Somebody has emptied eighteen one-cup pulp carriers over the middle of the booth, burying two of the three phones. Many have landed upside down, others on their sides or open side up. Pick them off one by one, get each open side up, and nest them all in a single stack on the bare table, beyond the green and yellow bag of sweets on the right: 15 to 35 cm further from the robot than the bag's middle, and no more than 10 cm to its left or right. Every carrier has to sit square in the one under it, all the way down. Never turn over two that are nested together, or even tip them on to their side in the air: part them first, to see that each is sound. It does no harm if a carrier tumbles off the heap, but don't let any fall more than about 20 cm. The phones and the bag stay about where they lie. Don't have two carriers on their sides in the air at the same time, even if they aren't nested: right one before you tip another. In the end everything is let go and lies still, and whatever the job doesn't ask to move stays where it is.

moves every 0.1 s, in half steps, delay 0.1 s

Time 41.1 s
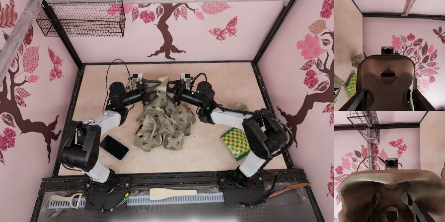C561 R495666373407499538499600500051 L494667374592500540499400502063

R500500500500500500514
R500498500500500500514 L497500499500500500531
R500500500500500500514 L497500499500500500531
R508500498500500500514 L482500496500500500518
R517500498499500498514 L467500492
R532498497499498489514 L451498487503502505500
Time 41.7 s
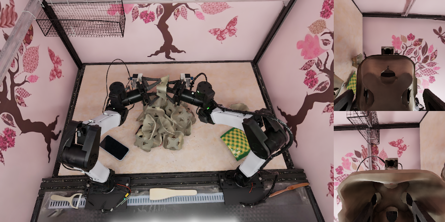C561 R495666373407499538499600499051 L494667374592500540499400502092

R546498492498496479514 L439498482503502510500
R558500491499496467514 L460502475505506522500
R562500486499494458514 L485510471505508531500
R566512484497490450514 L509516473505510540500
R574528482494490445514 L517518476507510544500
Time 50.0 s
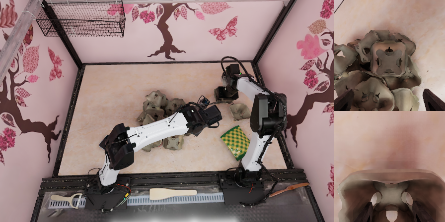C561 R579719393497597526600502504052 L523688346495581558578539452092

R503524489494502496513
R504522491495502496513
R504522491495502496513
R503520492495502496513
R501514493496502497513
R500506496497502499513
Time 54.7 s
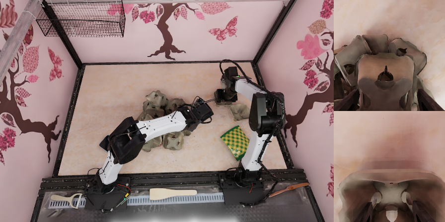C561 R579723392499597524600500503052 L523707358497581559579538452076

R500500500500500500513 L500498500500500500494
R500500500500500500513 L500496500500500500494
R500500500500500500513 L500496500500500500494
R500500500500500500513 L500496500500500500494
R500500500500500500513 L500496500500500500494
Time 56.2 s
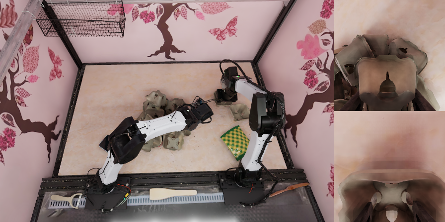C561 R579723392499597524600500503052 L522707358497581559579539452062

R500500500500500500494
R500500500500500500494
R500500500500500500494
R500500500500500500494
L500500500
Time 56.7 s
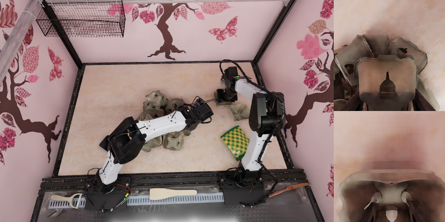C561 R579723392499597524600500503042 L522707358497581559579539452062

hold
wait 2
R500484500 L502490499
R500468500 L501480497
R496432497498500505500 L503452496
R492398497498500510500 L504426495502502495500
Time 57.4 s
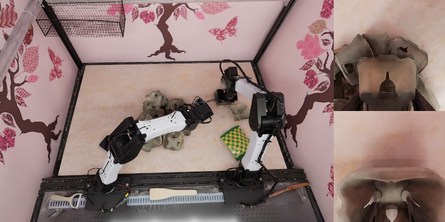C561 R579723391500598522600500503040 L522707358496581558578539451062

R480378492499502525500 L504398495504508482500
R469378478497502538500 L496388493505514475500
R452382455491502549500 L488384490507520465500
R443386446488502556500 L484394490507524461500
R428386438487502558500 L481412494507526456500
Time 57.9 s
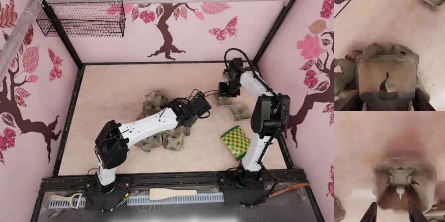C561 R575708389486597519599514502040 L521688355510579560579530447062

R415384431488502560500 L489420497508530453500
R415388431490502559495 L498432496509530455500
R419392434492502556495 L505438497509528457500
R422402439494502550494 L511444499510526459500
R421412437492500547494 L508448498511526461500
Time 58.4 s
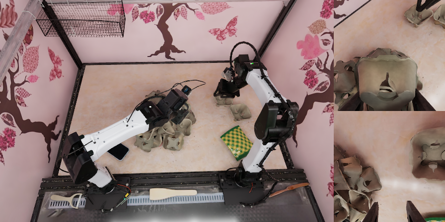C561 R563693380459590513591542497035 L513676352536573558577513437062

R418420432491500547494 L505448497510524459500
R423426432490500546500 L504446498511524461500
R423426432491500547500 L503444496512524458500
R421424433491500547500 L502444495514526457500
R423424436492500547500 L502448495515526459500
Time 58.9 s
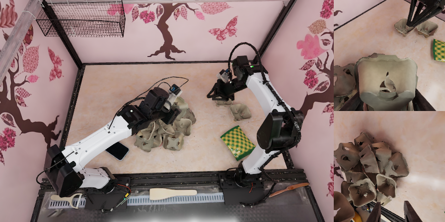C561 R551684370440580509579560492029 L508671350555563555571499430062

R422424439494500550500 L501446493515526459500
R421424442495502552500 L501444493516528456500
R428426447496502549500 L501446493517528458500
R424422449497500551500 L500446491518528455500
R424422449496500554500 L500444487519530454500
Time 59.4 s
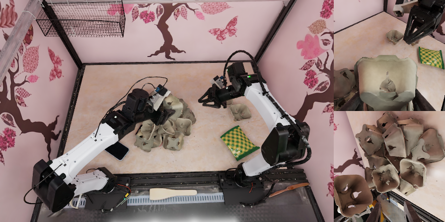C561 R537677358424565505564576485029 L503667348571549550563487423062

R435430457498500548500 L501446488519528459500
R435428457497500551500 L498444487519530454500
R434426459498500553500 L496442484519534450500
R438430458499498555500 L491452482519534445500
R442428462501498555500 L492452479521536444500
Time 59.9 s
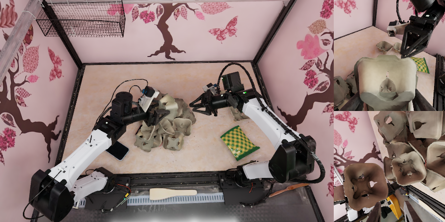C561 R525672349411546504544587477029 L498666347585530543550476417062

R452430473502498553500 L497454477523536448500
R457432477504498552500 L500454478525536451500
R465438484507498548500 L502466481525532456500
R472444485510498546500 L500478482523528461500
R483442489514496536500 L501472484521522471500
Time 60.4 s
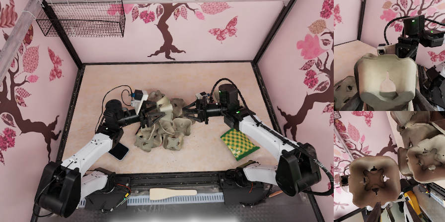C561 R517672344403524505521592467029 L496667345595504531530467411061

R489444492517496529500 L500468487523516479500
R493448495520494521500 L500468487522510486500
R495464491518494518500 L497488490517508489500
R497478490514494513500 L497506495510506493500
R497486490513494512500 L497512499508504494500
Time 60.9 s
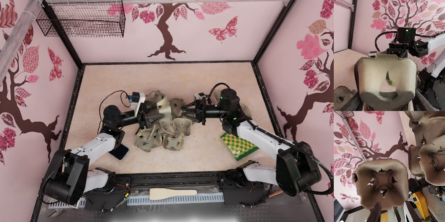C561 R515669344401513507510594468029 L496665343597493523520470407061

R497488490512494510500 L497512499508504494500
R497484490513494509500 L497504499509504495500
R498480492513494509500 L497498499509502495500
R498478492513494507500 L497494499507502496500
R498478492513494507500 L497496499507502496500
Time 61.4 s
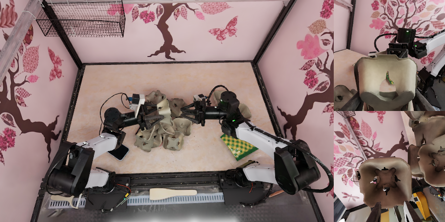C561 R515671343401510507508595468029 L496667343597491522519471406061

R498480492512494505500
R498480492512494505500
R498484492511494503500
R499486494508496503500
R501490497506498504500
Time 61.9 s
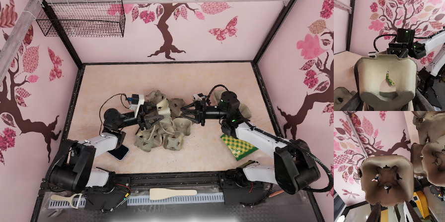C561 R515669343401508505507595471029 L496667343597489521518473405061

R502490499
R500494500
hold
hold
hold
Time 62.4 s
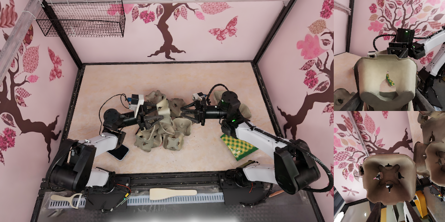C561 R515668342400507504505596474029 L495667343597488521517474405061

hold
R486498498499500498500
R469494496502500499500
R441492499504500498500
R423490508504502500500
R433486518504504500500
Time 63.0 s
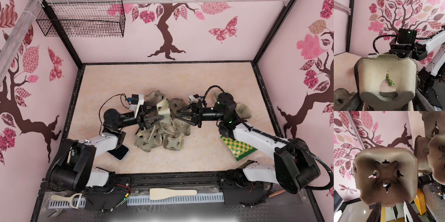C561 R509669339400508500507596474029 L495667343597488521517474405061

R441486526505508502500
R446484530505510502500
R453486526505510502500
R465488524504510503500
R483488524504510503515
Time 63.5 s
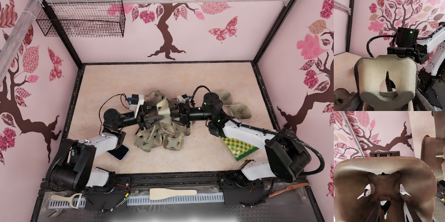C561 R498670339400509499509596475029 L495667343597489521517474405061

R489486523504508503515
R490484521504506503509
R491488518
R491488518
R491488518
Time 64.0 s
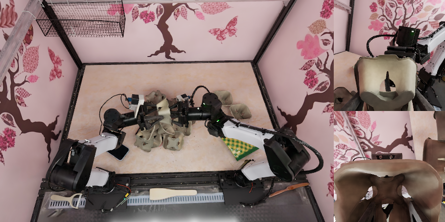C561 R497669340400509501508597476043 L495667343597489521517473405061

R494490514
R497492508
R499496503501502502523
R498498501500500500523
R500496500501500502512
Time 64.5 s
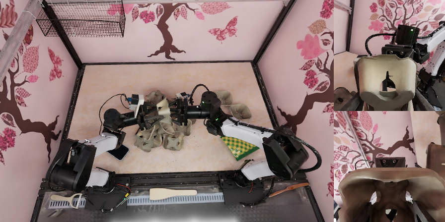C561 R496668341400508503508597476053 L495667343597489521517473405061

R500496500501500502512
R500496500501500502512
R500496500501500502512 L500498500501500502533
R500496500501500502512 L500498500501500502533
R508498503500500500512 L485498497501500502519
R515502503501500497512 L472496494
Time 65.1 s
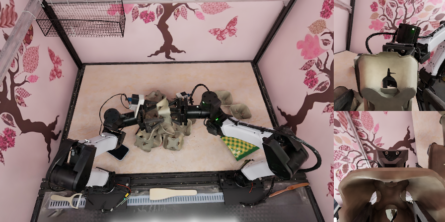C561 R496668342400507503506597477053 L495668343597490521518472406092

R529502508501500488512 L456500498496494502500
R539500510503500480512 L453508499488490504500
R545498509506498472512 L469512514479482508500
R547498503508494467512 L485518528471478515500
R555514501506492459512 L495526543466472522500
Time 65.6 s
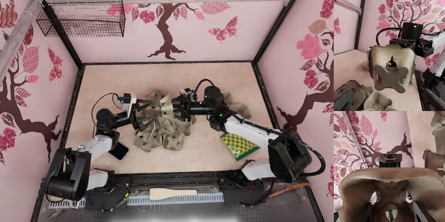C561 R500666346401514506513597480053 L488667345595492530526469408092

R562532502503492453512 L498528557464468527500
R575546502501492450512 L499532559465468533500
R585552499500490448512 L498540557464468539500
R591560503498490447512 L496542549466472540500
R594568504496490448512 L494540541469476541500
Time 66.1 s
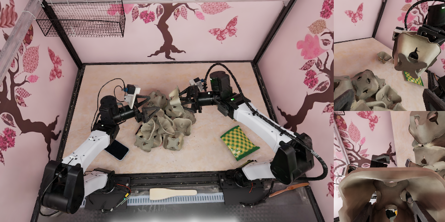C561 R511664353407536510535593489053 L487669356588514546548460422092

R581570497492490454512 L495538530475482535500
R582570494491490455512 L496540527476486537500
R583562496493490456512 L495536525478490536500
R585556499495492460512 L497526524480492535500
R589556499495492460512 L497522524482494536500
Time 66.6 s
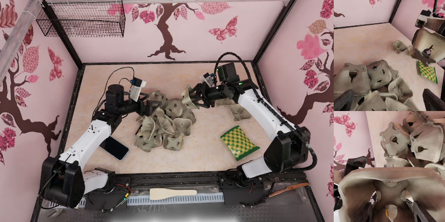C561 R526672360419558511558581493053 L487673363577538551564461434092

R589558499495492460512 L497522520482496536500
R589556502493492461512 L497524520482496536500
R589556502493494461512 L496524518483498538500
R590556501493494461512 L497524515483500538500
R588554500493494461512 L497520515483500538500
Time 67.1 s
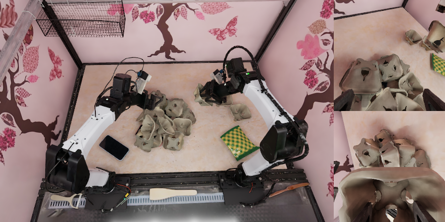C561 R542679368435574515575566496053 L486676368565558549573469439092

R589554502493494461512 L494520514483502538500
R587556503493494459512 L493520513482504539500
R583554500493494461512 L492522511482504539500
R583554500493494461512 L494524510480506540500
R584556502494494458512 L493524508481508541500
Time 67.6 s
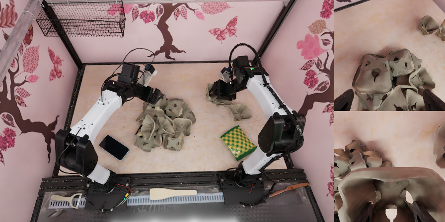C561 R557687374454587519588547500053 L486677374551574543578480441092

R575550498493496463512 L493522504481508537500
R569550499494496462512 L490522503481508537500
R563546499495496464512 L490522498481508537500
R559544497496498466512 L493520499482510534500
R546540490492498475512 L491520491484508526500
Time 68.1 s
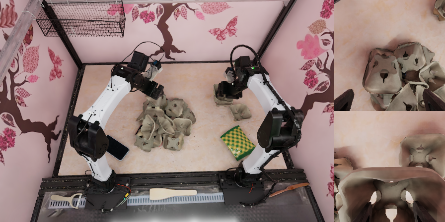C561 R569694380474594523597526503053 L486679379536587535579492439092

R541542484490498476512 L491518487486506521500
R536546479488500477512 L490516485489504517500
R535548476486500478512 L497510490491504513500
R530548471486500480512 L499510494492504511500
R526546471485500483512 L501510493491504509500
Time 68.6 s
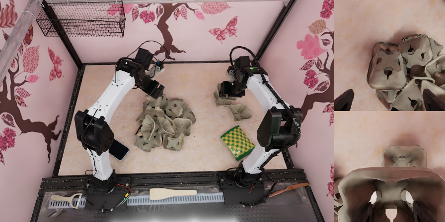C561 R576696383488595528599512503053 L485680379528591530578497438092

R520542469484498486512 L501510493493504508500
R519542470484498486512 L501510493492504506500
R518544469484498486512 L502510490494504505500
R514544466484498486512 L503508492496504505500
R510540463483498489512 L503508492
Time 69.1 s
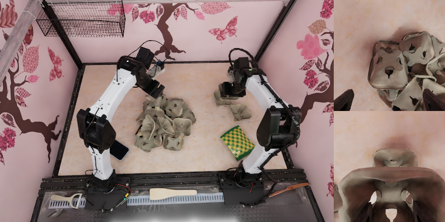C561 R579698385496595530600504502053 L485680379525593528577498437092

R506536463483498493512 L502506495
R506534463482498496512 L502504499
R505534461481498498512
R503532462481498498512
R502528465483498497512
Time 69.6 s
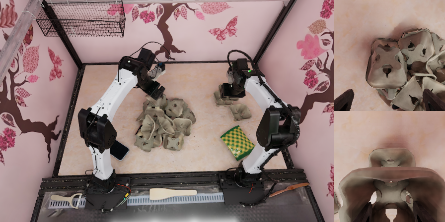C561 R579700384499596529600501503053 L485682378524593526577498436092

R502518472486500498512
R502510481491500500512
R501504488496500500512
R500502496498500501512
R499500498500500500512
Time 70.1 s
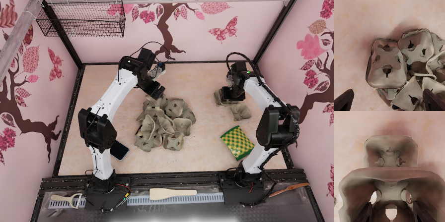C561 R580703380499597523600500503053 L485681378524593526577498436092

R498498501500500500512
R499498503501500502512
R499498503501500502512
R499498503501500502512
R499498503502500499512
R501498502502500499512
R501498502502500499512
R499498503501500502512
R499498503501500502511
R499498503502500499511
R501498502502500499511
R501498502502500499511
R499498503500500500511
R499498503501500502511
R499504516500500500511 L503508505
R499510530497498499511 L505516509
R500524554496498497511 L512540519
R501532567495496498511 L516562523497500499500
R500526554495498498511 L514568520
